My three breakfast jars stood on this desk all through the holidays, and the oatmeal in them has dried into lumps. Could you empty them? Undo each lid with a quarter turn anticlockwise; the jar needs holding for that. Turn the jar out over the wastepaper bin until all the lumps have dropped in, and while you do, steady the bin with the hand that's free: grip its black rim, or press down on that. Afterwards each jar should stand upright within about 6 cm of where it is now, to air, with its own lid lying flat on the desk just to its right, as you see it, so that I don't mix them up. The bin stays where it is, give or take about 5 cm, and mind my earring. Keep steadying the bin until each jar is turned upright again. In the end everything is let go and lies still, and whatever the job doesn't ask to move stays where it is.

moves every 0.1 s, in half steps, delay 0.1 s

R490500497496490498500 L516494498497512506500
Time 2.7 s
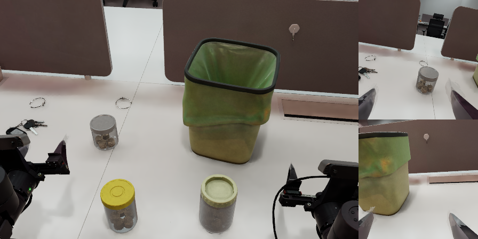C540 R568633371503504600599512497088 L424633389511504599598483490089

R481502496491482495500 L534488494495526513500
R467500491487470491500 L555480492494542521500
R461498490485464490500 L565478491493550525500
R454502487485460490500 L573478488493556529500
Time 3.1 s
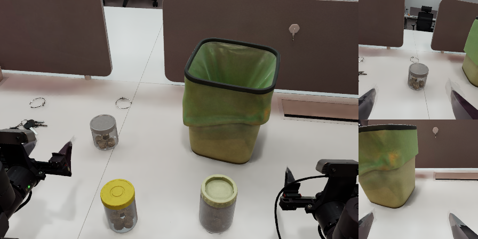C540 R565633370492511599599509507088 L430631388526510596596489475089

R450504485485458490500 L579480486495560531500
R448508481487456489500 L583482483497564530500
R448510481489454489500 L583482483499566530500
R448516481493454491500 L583482483501566528500
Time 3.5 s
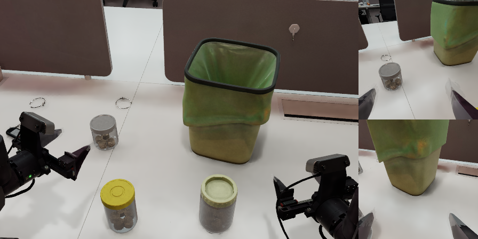C540 R557635368469522592595506531088 L443628385556522580581502442089

R448516479495454490500 L582484481501566528500
R446518480499454490500 L582486479501568528500
R446518480499456492500 L582486479501568528500
R448520479499456492500 L580488477501568528500
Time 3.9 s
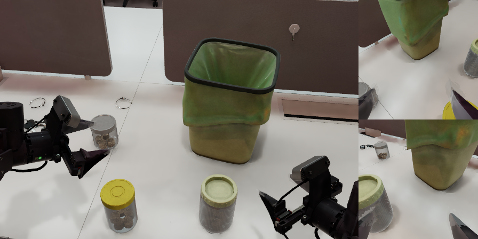C540 R548639366446529579583504555088 L457625383579535551550512414089

R450520481501456492500 L578488476501566528500
R450518481501456494500 L576488474501566526500
R450516481504458496500 L573490472499566526500
R454512483506460495500 L569490473497566524500
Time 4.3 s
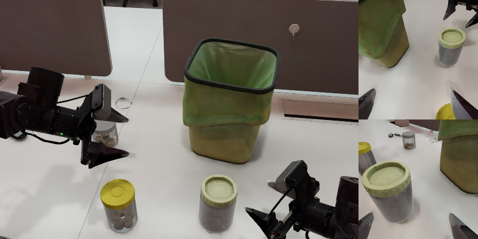C540 R539645363429533562566503575088 L471622380585550517509517402089

R456512485506462495500 L567490473497564524500
R462510486504466496500 L561490471496560523500
R468508487504472498500 L555490472496556523500
R481500492504482500500 L544494475496546521500
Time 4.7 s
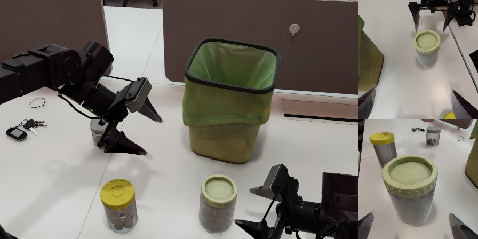C540 R532649360418536545549502587088 L484620378576563484469514406089

R489496495504490502500 L534494478496540517500
R494492497504496502500 L514496484497524510500
R496494496 L501498486496510504500
R498496496 L495496490
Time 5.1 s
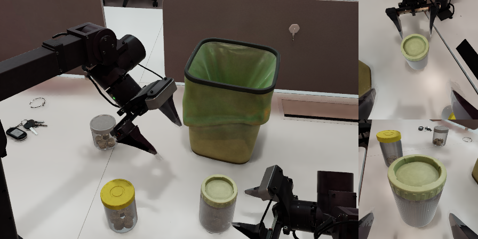C540 R530649360417536542545500589088 L490619377565570469449509414089

R498498496 L499494492
R498498496 L499494492
R498498496 L499494494
L499494494
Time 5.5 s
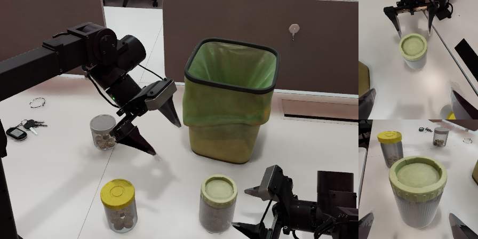C540 R530649360416536541544500590088 L489619376564570468449509415089

L500496496
L500498498
hold
L500496498
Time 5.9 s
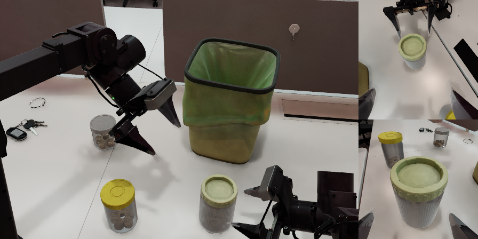C540 R530649359416536541544500590088 L489619376564570468448508415089

hold
hold
hold
hold
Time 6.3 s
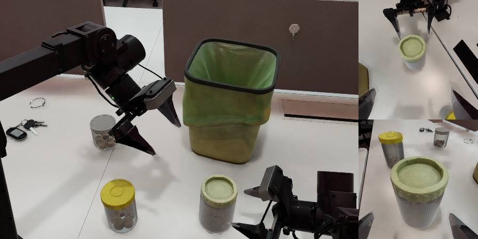C540 R530649359416536541544500590088 L489619376565569468448508415089

R491506511
R484512522
R475518533
R468522538
R464520536504504500500
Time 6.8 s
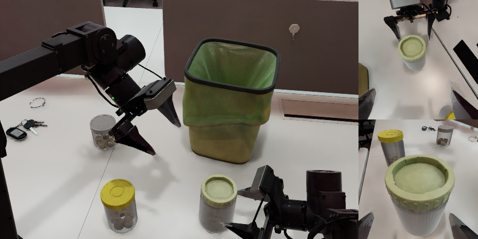C540 R525652362415536538542503591088 L489619376565569468448508415089

R465516534506504499500
R473510529506506499500
R480508522506504499500
R488504517504504500500
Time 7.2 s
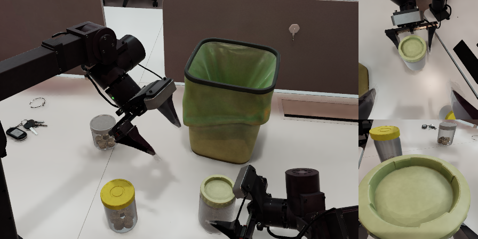C540 R519656366415536538542503591088 L489619376565569468448508415089

R494502515504504500500
R499498512504504500468
R501496510504504500468
R501496506504504500478
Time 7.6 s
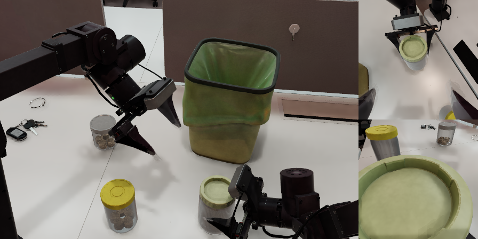C540 R517657367415536539542503590079 L489619376565569468448508415089

R501496506504502498478
R503496506504502498478
R503486506 L509502491500506500500
R503474506 L516502484500512498500
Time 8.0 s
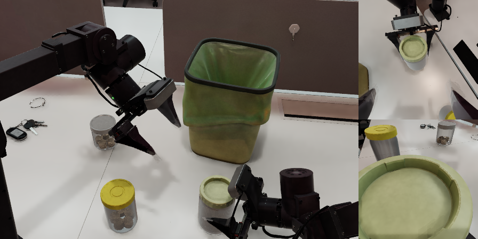C540 R517657367416537540543503590079 L489619375565569468448508415089

R492462501506490499490 L524504475498520498500
R483456494510478501490 L527508473496524498500
R474456485514466501490 L529508469496526498500
R469456477516458500490 L531508467498526496500
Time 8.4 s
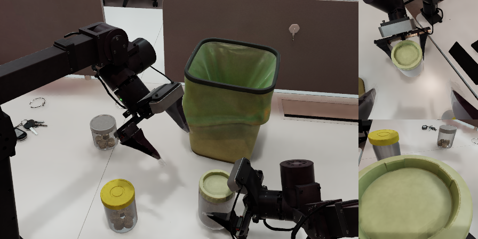C540 R516652367415538536539500592079 L493619372561568459439509422089

R467458473516456498490 L529506467498526496500
R469460471514456499490 L529506469498524496500
R473466473512458501490 L525506473498522498500
R475468474512462503490 L522506476498520498500
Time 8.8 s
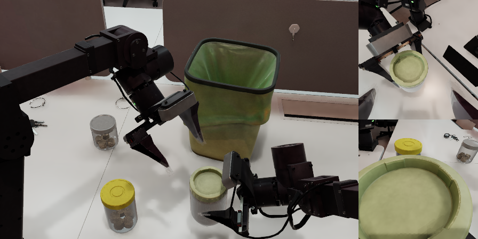C540 R511646364409538518516492598079 L498620366556566450427510432089

R484478480508474503490 L512506485498512500500
R491482487505486506490 L503504492
R495486492503492506490
R493484495503494508490
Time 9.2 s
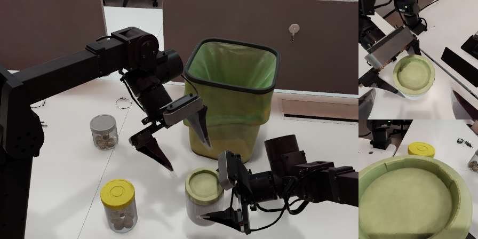C540 R509645362409540509505488599079 L500620364553565446423510437089

R493484493501494508490
R493484495501494508490
R495486494501496506490
R498490498
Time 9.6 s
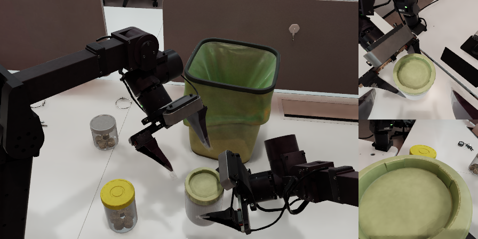C540 R509644362408538508503488599079 L500620364553565446423510437089

R498494498
hold
hold
hold
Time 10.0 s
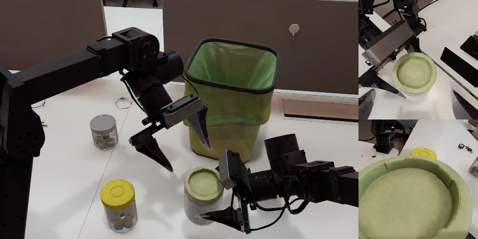C540 R508643361407537507503488599079 L500620364553565446423510437089

hold
L509512491
L518524482
L529532473
L533532472
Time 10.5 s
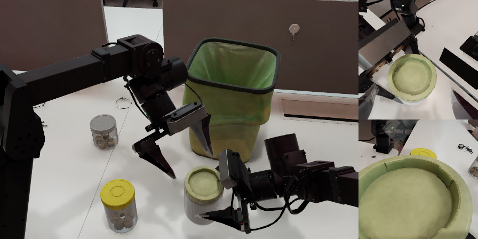C540 R508642361407536507503487599079 L502623362552565444422508438089

L531530475
L526526481
L517516490
L512508495
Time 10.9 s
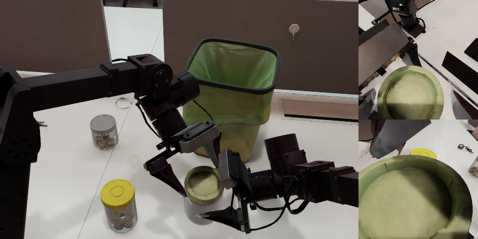C540 R508642361407536507503487599079 L507629356551565444422508438089

L506502499502496500467
L502500502502498500467
L498498504502498500477
L498498504502498500478
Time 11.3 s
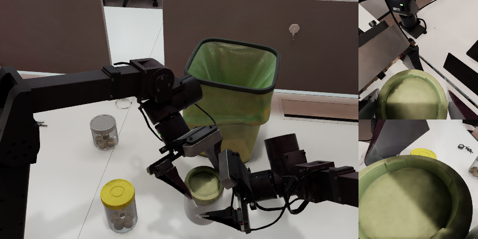C540 R508642361407536507503487599079 L509630355552565444422509437079

L498500504502498500478
R500502502500506500490 L500498504502488498490
R500502502500512502490 L500498504502476498490
R503500506500526502490 L503498508502458496490
R503502510500536502490 L505498512501446494490
R504502518500542502490 L508500517501440494490
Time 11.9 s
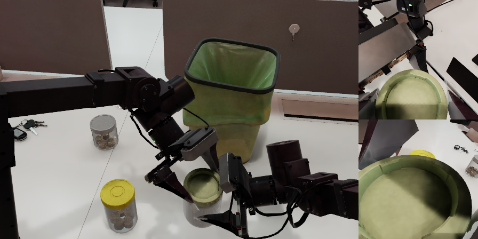C540 R508642360407534514510487599079 L508630353562563453433511426079

R506504521500544502490 L508500521500436496490
R506502521500544502490 L509500523500434496490
R508502521500544502490 L509498523501434494490
R509500525500546502490 L509498525501434492490
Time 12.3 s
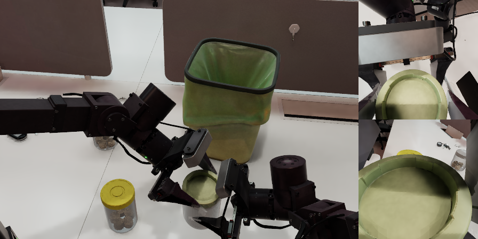C540 R508643359411532532530488595079 L509631353576560477463512408079

R511498525502548504490 L507496525501432492490
R511496525502542504490 L507490523501444492490
R511492525504534504490 L506486521503456492490
R509490523504522502490 L506480517503474494490
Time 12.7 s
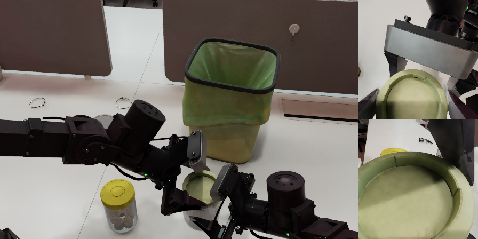C540 R508644360418532548547489587079 L510631354581559502493512401079

R508490519506516501490 L505472512504486496490
R508490517506512501490 L501466508504492496490
R506490515506510501490 L499464506504494498490
R506492515506508501490 L485472506
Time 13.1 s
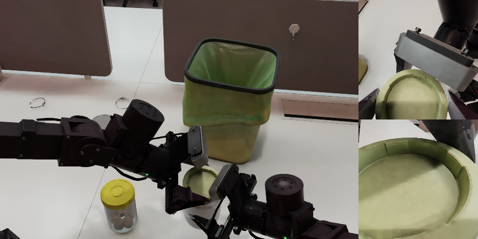C540 R509644360421531553553490584079 L511628354581558510503513401079

R508492515506508501490 L472482505
R507492513504508500490 L479490506
R505496508 L493498507
R502498504 L501498506
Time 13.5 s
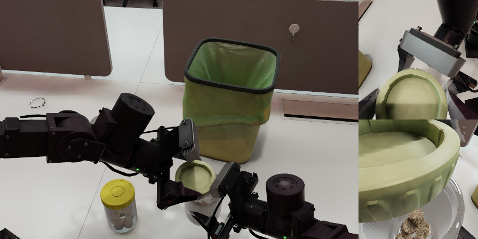C540 R509643362423530556556488582079 L507625354581558511505513401079

L503496506
L503496506
L503496506
L503496506
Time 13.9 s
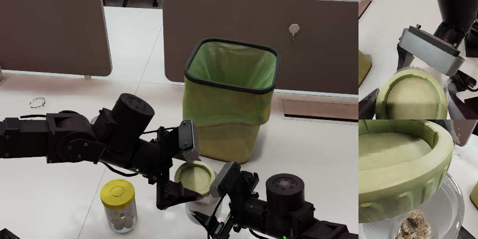C540 R510643362423530557556488582079 L507625354581558511505513401079

L502496504
L502498504
L500500504
hold
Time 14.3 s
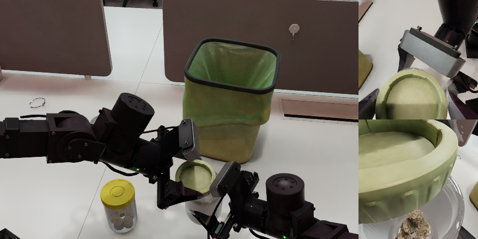C540 R510643362424530557556488582079 L507624355581557512505514401079

hold
hold
R503500508 L476498499
R506500515 L451496497
R516500533 L433498493
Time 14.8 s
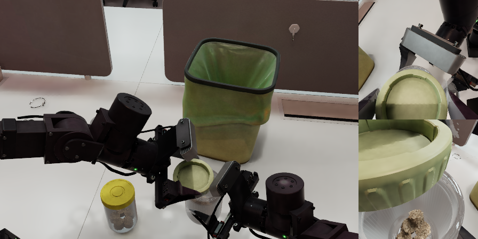C540 R510643363424531557556488582079 L505624355581557514506515401079

R521496548 L428504489
R526466554500500504490 L455520489494502501490
R527436549498502504490 L485530490494498501490
R525412546494506505490 L519542492492494501490
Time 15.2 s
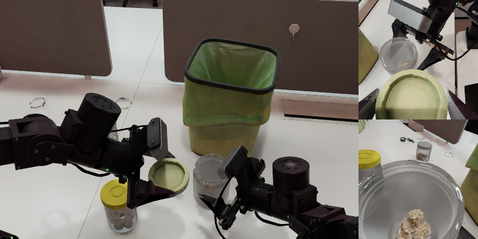C540 R514642371425531559559489580079 L494624355581556515507515401079

R527410541488510501490 L538542498494488499490
R522404540484512502490 L559548506494484499490
R520398538484516504490 L570550511494484497490
R518396540482518504490 L582552513494482497490
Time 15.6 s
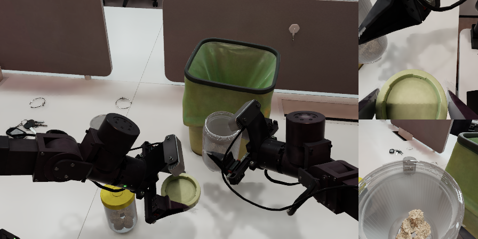C540 R519619382429530564565492576079 L502635355579559517513511401079

R519398546482520504490 L588554513492482497490
R520400552484520502490 L592550514493482495490
R522404558484522502490 L594546516493482493490
R527414569486522501490 L594548516493482495490
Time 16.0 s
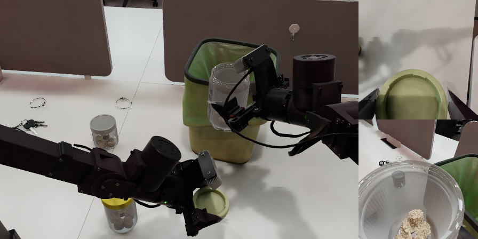C540 R522599391435533569572498569079 L516646356577560522521508403079

R531422579488522501490 L594550516493482495490
R534444597492522501490 L588550515493482495490
R540458608494522501490 L582550513494484497490
R543476618496522500490 L570548511494486497490
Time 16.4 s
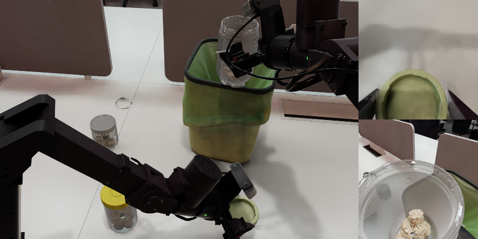C540 R528580409446535577582501557079 L535659359575560528532504405079

R545484622496522500490 L561548508496488496490
R543492618498520500490 L535546504498492496490
R542496612500518498490 L514540501
R536498597500514498490 L504526502500498498514
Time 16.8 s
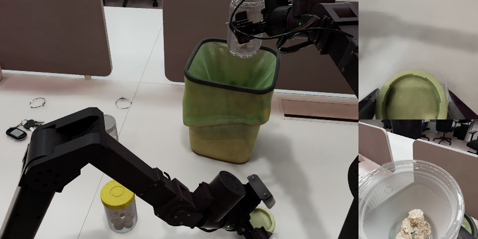C540 R536577433457536583589501545079 L545669361574560531537502407079

R533500583500514500490 L502520500498498498510
R519500544500508500490 L500510500498498498508
R510500515 L498506500
R504496498
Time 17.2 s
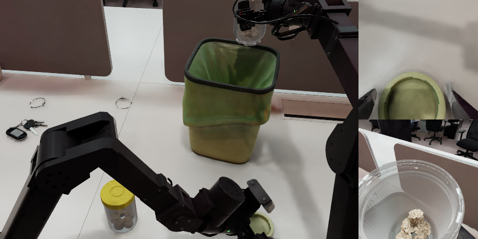C540 R541578446464537586592500539079 L545672361574559531538502407087

R502494498
L498504500
L498504500
hold
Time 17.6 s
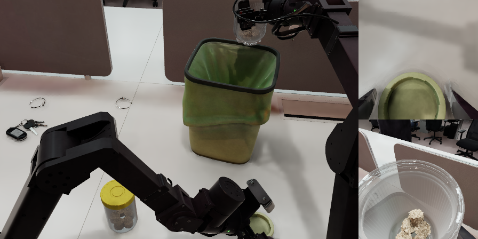C540 R541578446464537586592500539079 L545672361574559531538501407087

hold
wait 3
L498490498
L496480498
L492454497
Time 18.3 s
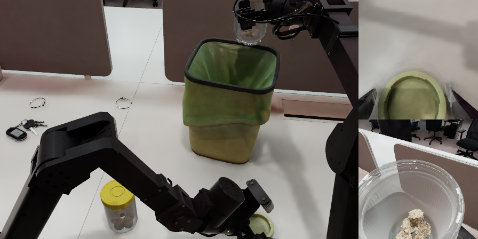C540 R541578446464537586592500539079 L545672361574560531538501408087

L489432495
L477420510502494500461
L467418526500488502461
L455414547500480502474
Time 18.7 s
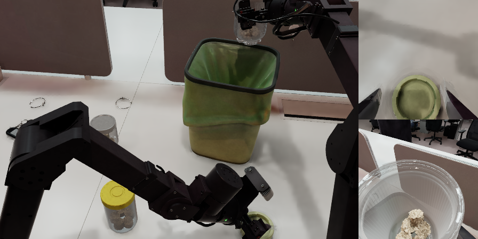C540 R541578446464537586592500539079 L543662361574560532539501408075

L448410560498476502492
L443406566498474502500
L439406569498472502500
L437408571498470502500
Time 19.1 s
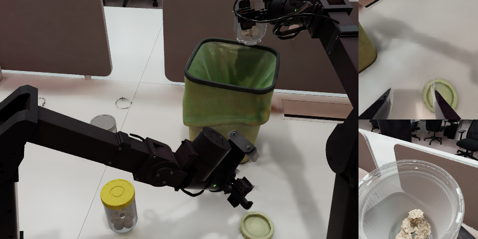C540 R541578446464537586592500539079 L533643373567561543553501415049

L435408573498470502500
L434408575498470502500
L434410575498470502500
L436414577496468502500
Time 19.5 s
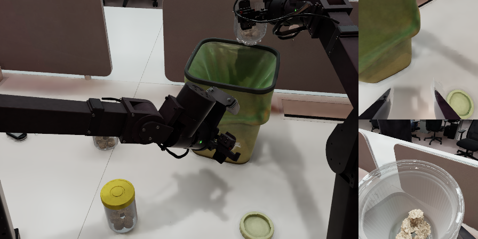C540 R541578446464537586592500539079 L522626388557561554568501427049

L436414577496468502500
L440420581496470504500
L444432582497472506500
L451446586497474506500
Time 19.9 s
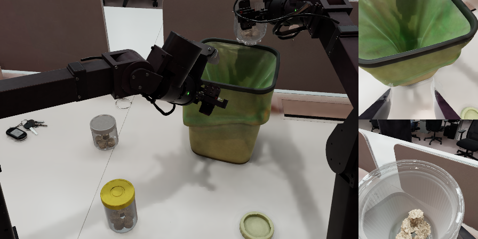C540 R541578446464537586592500539079 L512609404545562564582500442049

L457452587496474504500
L467466590496476504500
L473478589496478504500
L480492581496482504500
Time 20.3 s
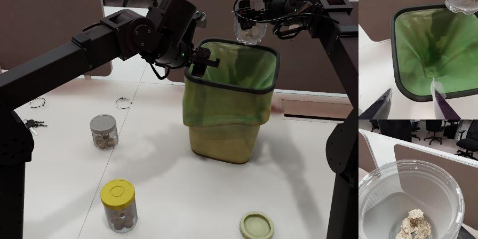C540 R541578446464537586592500539079 L506600423534564569590500456049

L485498570498484504500
L492500537498490504500
L493500511
L498496496
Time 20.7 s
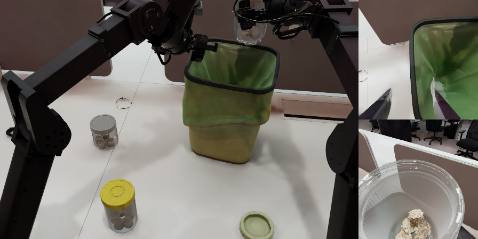C540 R541578446464537586592500539079 L504600434526565571593502464049

L498494498
L500494498
L500496498
hold
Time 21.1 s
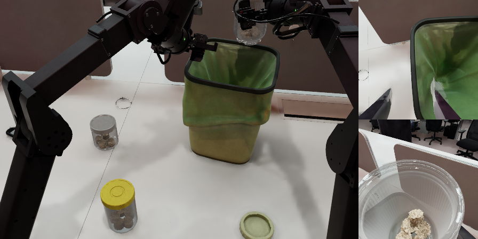C540 R541578446464537586592500539079 L504600434526566571593502464049

hold
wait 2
L503514508500498500500
L506528517500496500500
L509538525502494500493
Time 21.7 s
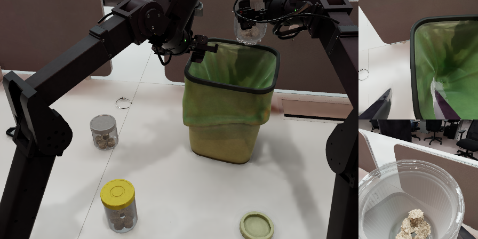C540 R541578446464537586592500539079 L505601434525566571594503465049

L509544531502492498493
L507536527502492498480
L504524522502494498483
L501508512502498498463
